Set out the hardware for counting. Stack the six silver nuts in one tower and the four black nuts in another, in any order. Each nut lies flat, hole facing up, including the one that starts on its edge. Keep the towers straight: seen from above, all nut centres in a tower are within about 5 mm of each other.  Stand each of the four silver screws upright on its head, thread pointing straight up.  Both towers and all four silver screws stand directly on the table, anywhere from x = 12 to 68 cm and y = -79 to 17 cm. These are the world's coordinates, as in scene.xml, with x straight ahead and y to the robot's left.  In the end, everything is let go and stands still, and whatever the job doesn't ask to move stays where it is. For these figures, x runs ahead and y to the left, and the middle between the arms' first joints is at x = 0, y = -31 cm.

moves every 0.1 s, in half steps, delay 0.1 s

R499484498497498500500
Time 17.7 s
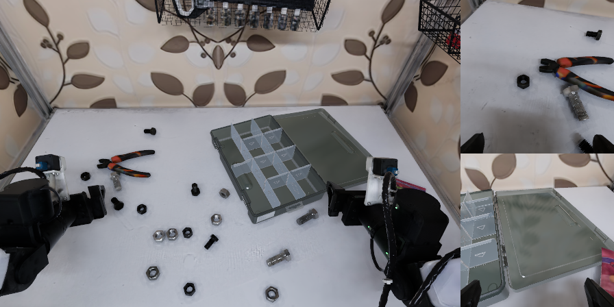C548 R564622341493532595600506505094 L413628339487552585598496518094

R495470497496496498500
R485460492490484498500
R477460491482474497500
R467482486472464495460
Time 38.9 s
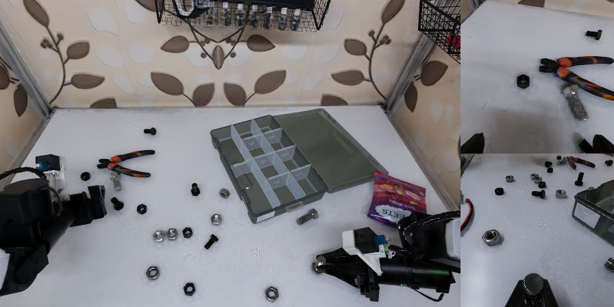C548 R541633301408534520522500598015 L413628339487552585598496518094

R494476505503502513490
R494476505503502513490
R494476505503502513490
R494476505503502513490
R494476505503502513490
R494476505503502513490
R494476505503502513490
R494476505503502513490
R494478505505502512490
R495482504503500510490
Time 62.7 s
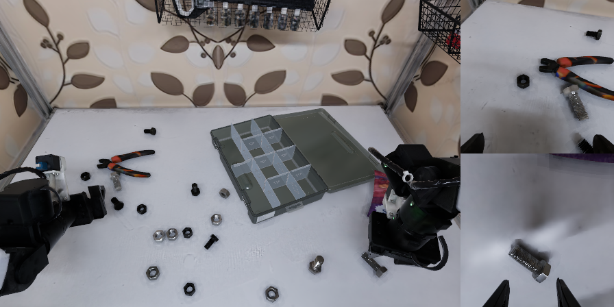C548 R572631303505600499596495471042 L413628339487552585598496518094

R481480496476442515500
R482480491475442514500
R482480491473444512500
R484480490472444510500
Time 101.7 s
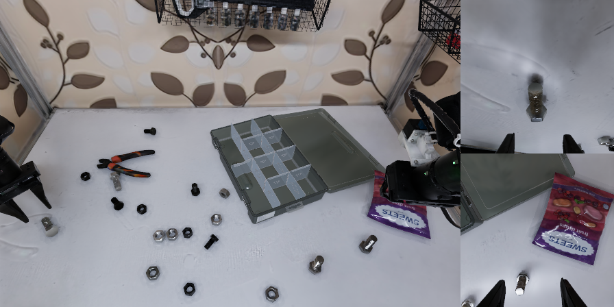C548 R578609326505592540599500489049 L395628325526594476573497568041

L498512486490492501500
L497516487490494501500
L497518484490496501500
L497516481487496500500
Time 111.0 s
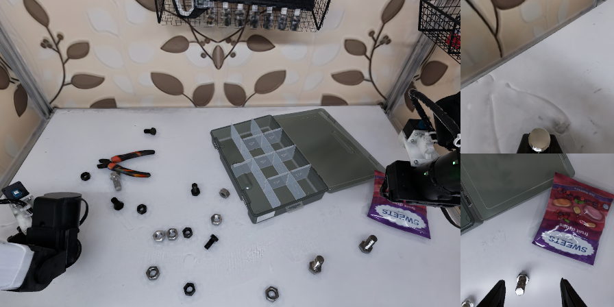C548 R578609326505592540599500489049 L391634323427545551562513577015

L492452531540492513490
L495458528536494509490
L497462524531496505490
L498468523527496504490
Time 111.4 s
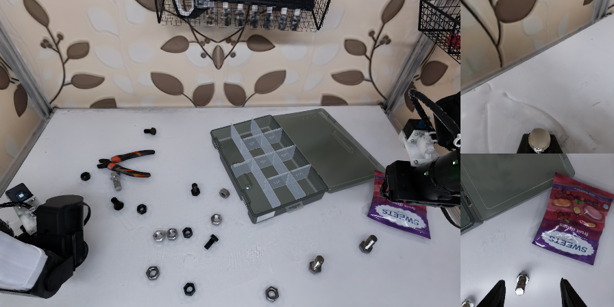C548 R578609326505592540599500489049 L390634325424536553560510579015

L498472520524496503490
L499472517523496502490
L500470516520498502490
L500470513517498501490
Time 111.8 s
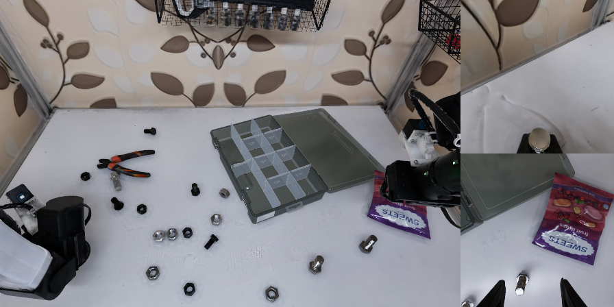C548 R578609326505592540599500489049 L390634326423533554560508580015

L500470513517498501490
L500472513518498500490
L500472513518498500490
L500472513518498500490
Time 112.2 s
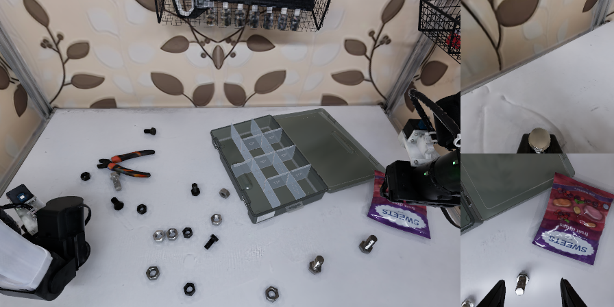C548 R578609326505592540599500489049 L390634326423533554560508580015

L502470514517498501490
L500472513516498500490
L500470516516498500490
L502472514516498500490
L502472514516498500490
L502472514516498500490
L500472513516498500490
L502472514516498500490
L500472513516498500490
L500472513516498500490
L500472513516498500490
L500472513516498500490
L500472513516498500490
L500472513516498500490
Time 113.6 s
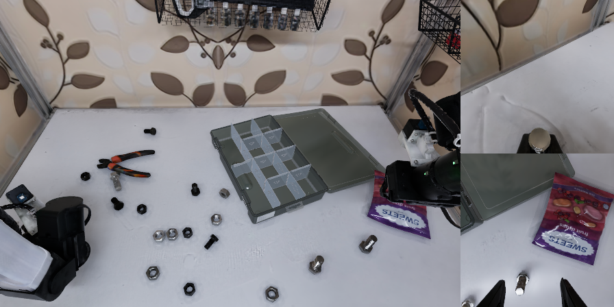C548 R578609326505592540599500489049 L390634326423533555560507580014

L499476511514498501490
L501480510511498501490
L499484508508498501490
L500488506
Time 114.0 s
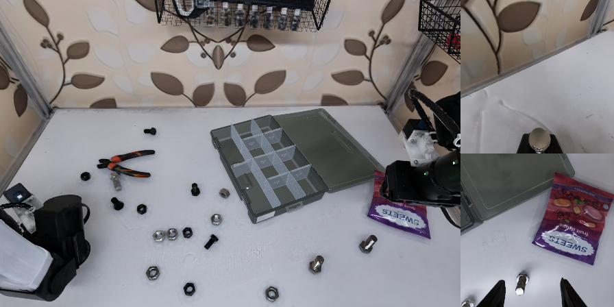C548 R578609326505592540599500489049 L390632327423530556559504580015

L500488506
L500490506
L500496506
L501502507
L500508506
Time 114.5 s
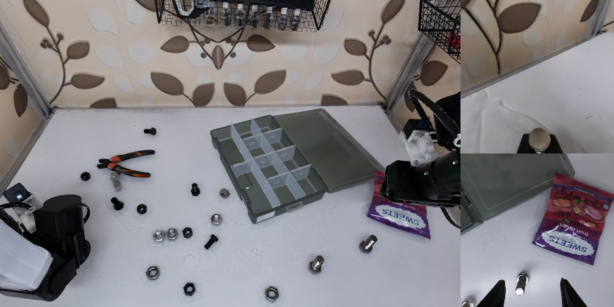C548 R578609326505592540599500489049 L390632327423530556559503581015

L501512504
L501514504
L501514504
L501510504
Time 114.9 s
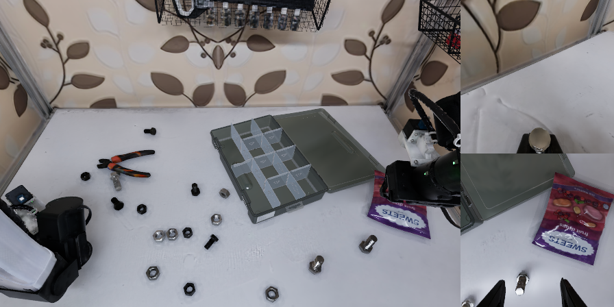C548 R578609326505592540599500489049 L390634327423530556559503581015

L498504504
L500504503
L500504503
L500504503
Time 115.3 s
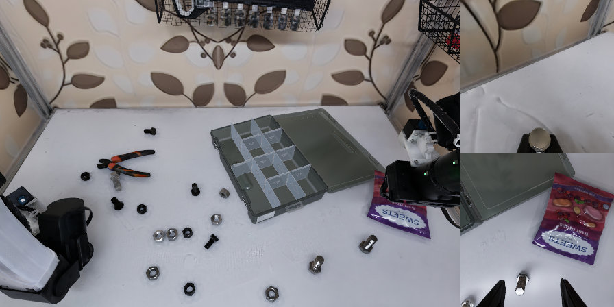C548 R578609326505592540599500489049 L390634328422529556559502581015

L500504503
L500506503
L500506503
L500506503
L500504503
L500504503
L500504503
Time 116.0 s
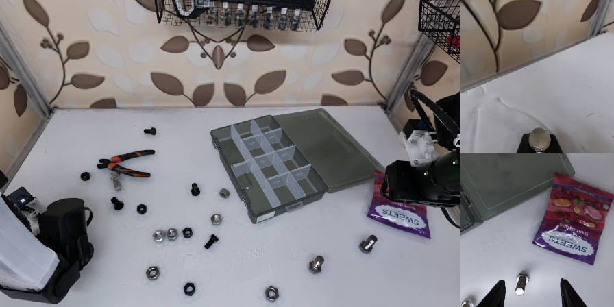C548 R578609326505592540599500489049 L390634328422529556559502581015

L500504503
L500504503
L500504503
hold
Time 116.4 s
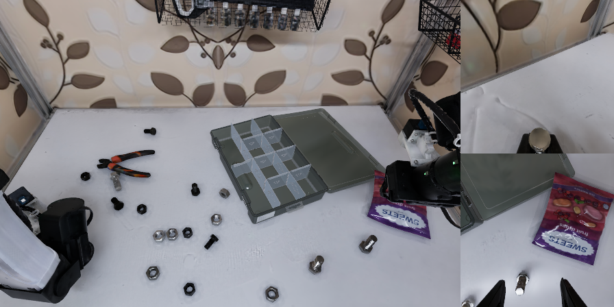C548 R578609326505592540599500489049 L390634328422528556559501581015

hold
hold
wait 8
L502502499497502500536
L502502499497502500536
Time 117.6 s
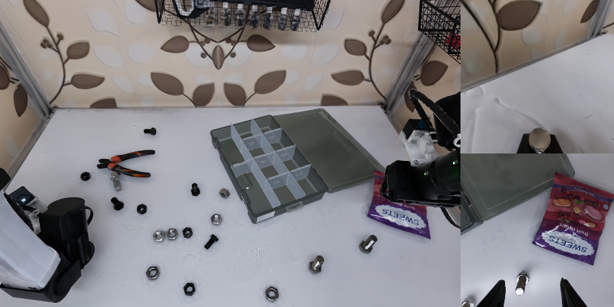C548 R578609326505592540599500489049 L390634328422528556559501581019

L502502499497502500525
hold
hold
hold
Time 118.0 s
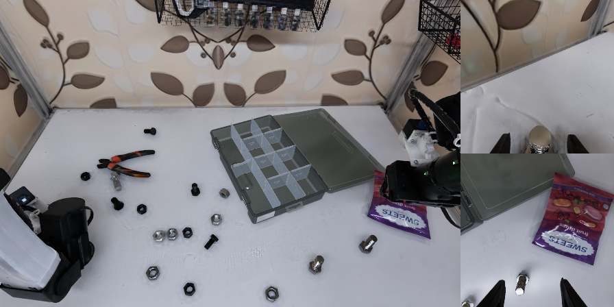C548 R578609326505592540599500489049 L390635328422529556559502581049

L500480500
L500462500
L510426502499504496500
L517404504498508491500
L535428504487516485500
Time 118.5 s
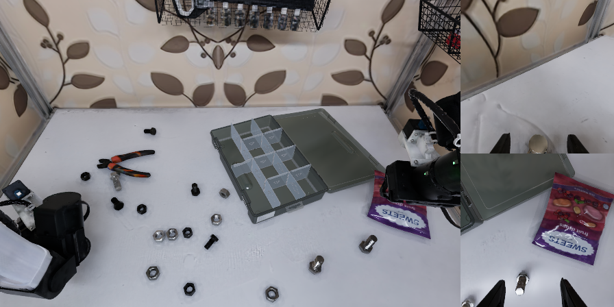C548 R578609326505592540599500489049 L390627328423529557560501580049

L552468503476524478500
L564516498462530477500
L566534494457532474500
L566530494461532473500
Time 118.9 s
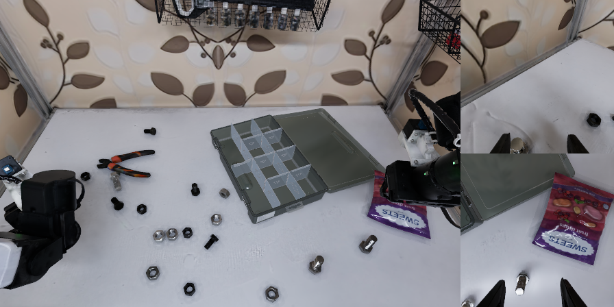C548 R578609326505592540599500489049 L397618331433539563569500573049

L568518497465532472500
L572512499468532472500
L571510500468532472500
L571506500468532472500
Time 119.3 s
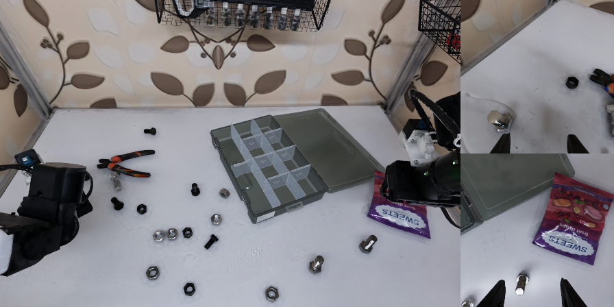C548 R578609326505592540599500489049 L407622331449558563580504560049

L572504499467532473500
L575502499467532476500
L575504499465532477500
L573510496462532480500
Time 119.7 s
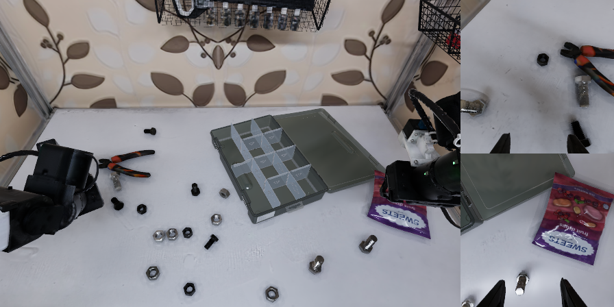C548 R578609326505592540599500489049 L417621333467573560588502547049

L570514493460534484500
L572510492460534484500
L573508493460536487500
L573506493460534487500
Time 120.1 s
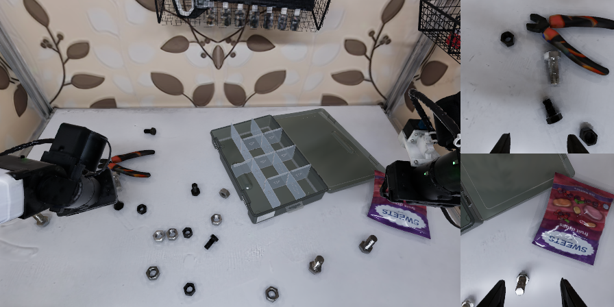C548 R578609326505592540599500489049 L428623334482585549595501532049

L570506490460534490500
L566512488461534491500
L559516486462530493500
L541512484471522496500
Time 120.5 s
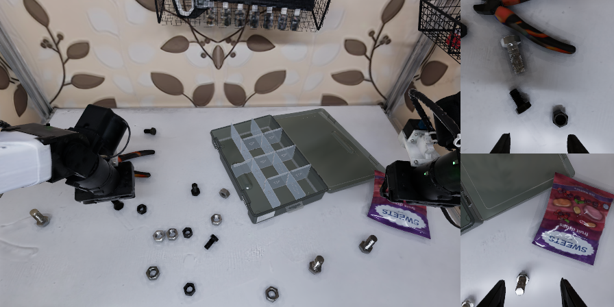C548 R578609326505592540599500489049 L438624336494593535599501516049

L528516484479516497500
L520518486485512497500
L518520493487508498500
L517516499490508498500
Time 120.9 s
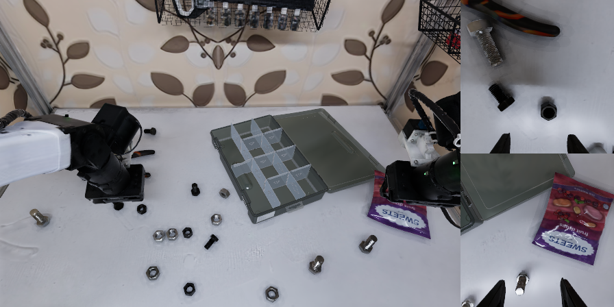C548 R578609326505592540599500489049 L442627335497597525600501508049

L516508500496506498500
L511506501
L508508501
L507512502
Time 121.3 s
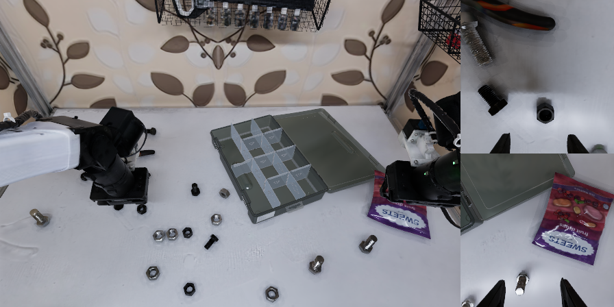C548 R578609326505592540599500489049 L443630335498597522600501505049

L506514500
L506512498
L505510496
L504510492
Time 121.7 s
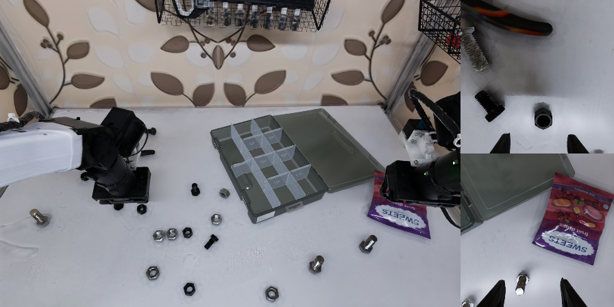C548 R578609326505592540599500489049 L444630336498597523600501505049

L504510492
L504508492
L502510490
L502510490
L502510490
L502510490
L502510490
L502510490
L502508490
L502504493
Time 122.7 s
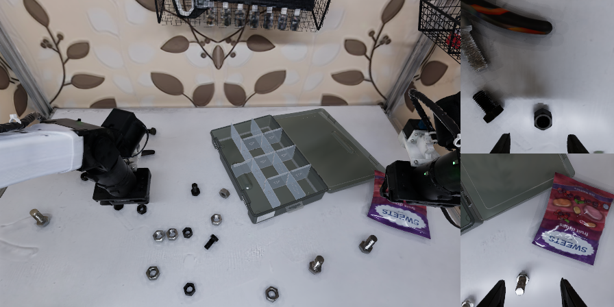C548 R578609326505592540599500489049 L444631336499597523600500505049

hold
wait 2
L504512499499498498500
L507522502499496498500
L507522502
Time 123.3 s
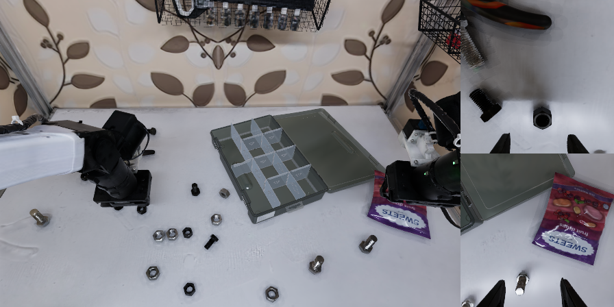C548 R578609326505592540599500489049 L444632335499598522600500504049

L505524503
L503520503
L502520506503494500500
L503520503
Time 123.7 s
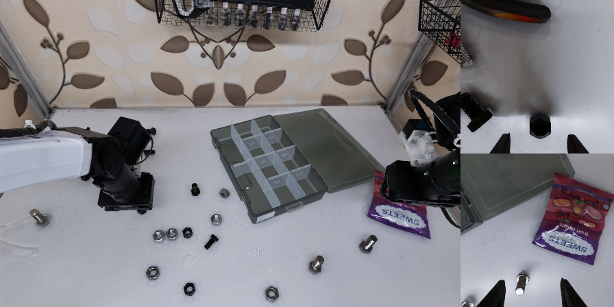C548 R578609326505592540599500489049 L445636335499598521600500504049

L502518506
L500516506
L498516507
L497514505
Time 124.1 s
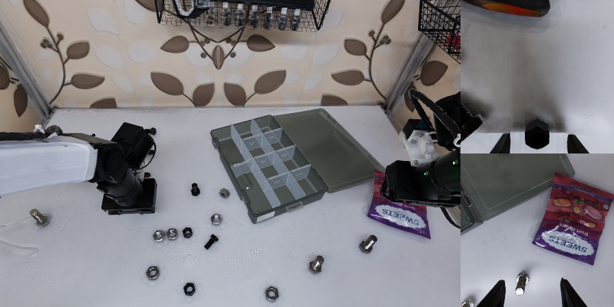C548 R578609326505592540599500489049 L446639335499598521600500505049

L497508505
L497504505
L495500504
L495500504
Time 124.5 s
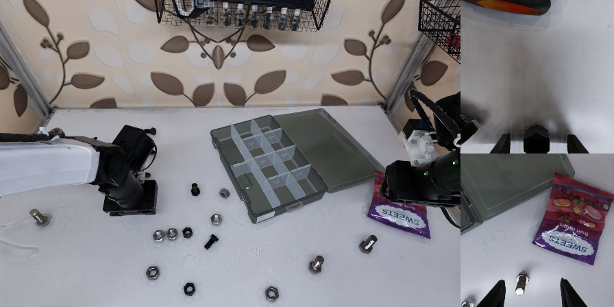C548 R578609326505592540599500489049 L446640335499598522600500505049

L494502502
L494500502
L496500501
L496500501
L496500501
L494500502
L494500502
L494500502
L496500501
L496500501
L496500501
L496500501
L496500501
L496500501
L496500501
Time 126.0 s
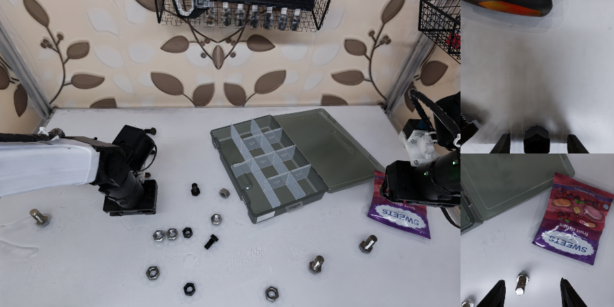C548 R578609326505592540599500489049 L446641335499598522600500506049

hold
hold
hold
hold
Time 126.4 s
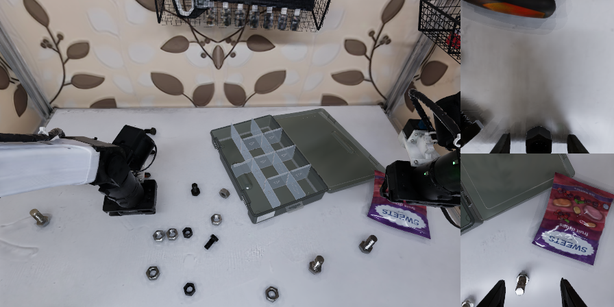C548 R578609326505592540599500489049 L445640335498597522600500507049

L500502500499500498460
L500502500499500498460
L500500500500500500479
L500500500500500500490
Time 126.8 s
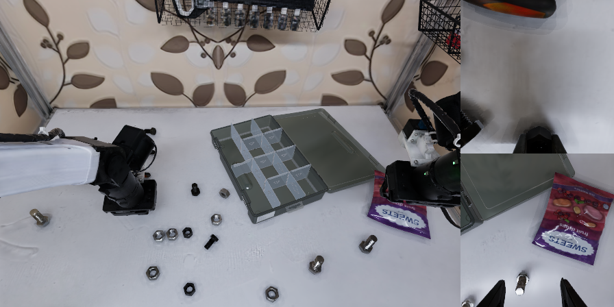C548 R578609326505592540599500489049 L445641335498597522600501507019

L500502500499500498490
L500500500499500498490
L500482500
L500466500
L510438487500506500490
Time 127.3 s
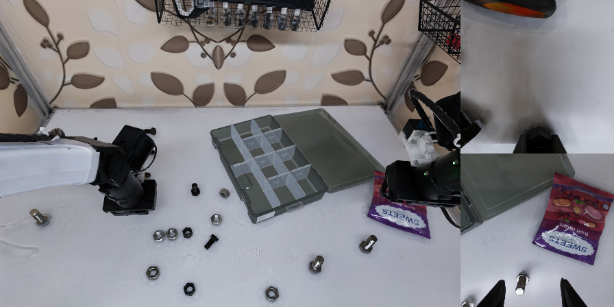C548 R578609326505592540599500489049 L445640335498598522600501507020

L522412476502512499490
L539410459505522496490
L550418447507528496490
L539446454505524496490
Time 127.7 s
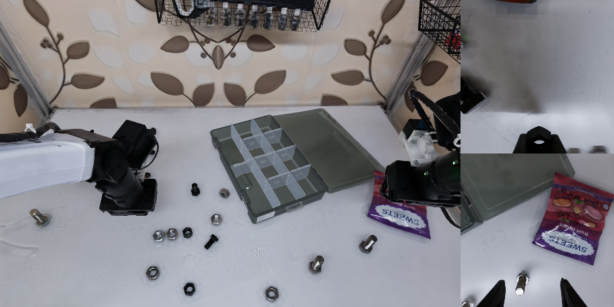C548 R578609326505592540599500489049 L448633330498598521600501501020

L536470441499526498490
L537482432497528500490
L530482443499524498490
L540476442502528496490
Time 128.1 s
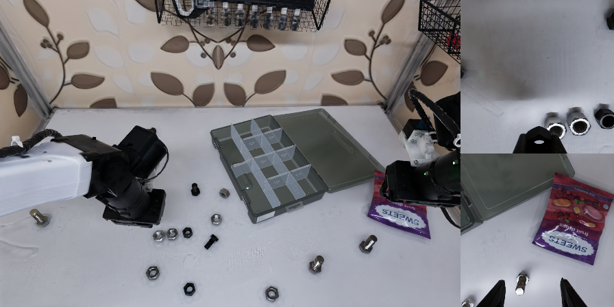C548 R578609326505592540599500489049 L455630322501598520599502488020

L542474441503530495490
L534478450502524496490
L542476444502526496490
L543476440502528496490
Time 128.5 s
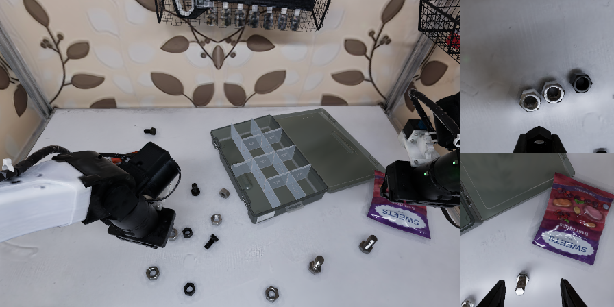C548 R578609326505592540599500489049 L460629313503598520597502475020

L534480447502524496490
L537480442502526496490
L539480441502526496490
L531480450502522496490
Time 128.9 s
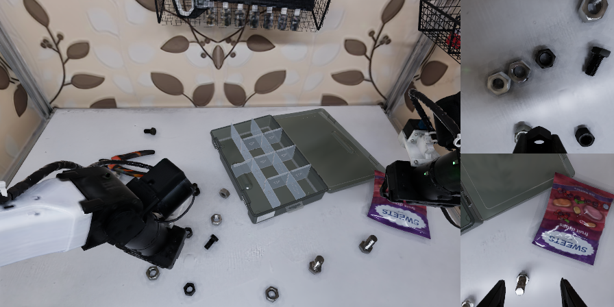C548 R578609326505592540599500489049 L467628304506598520593502463020

L531484450502522496490
L526488457500518497490
L525490458500518497490
L519488470500512494490
